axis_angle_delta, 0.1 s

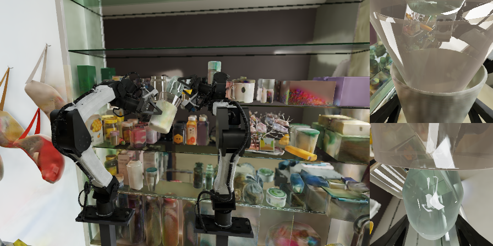R 248 -41 618, 16 96 24, -84 1 54, 67. L 155 44 488, 11 -92 -36, -83 -29 48, 91. Camera -650 -167 637, 97 12 -21, 12 -99 0

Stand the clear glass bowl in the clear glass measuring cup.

right position: 0.0 0.1 -0.2; rotation: -0.70 0.71 -0.05 0.3; gripper: 5.3
left position: 0.0 0.0 0.0; gripper: 7.5
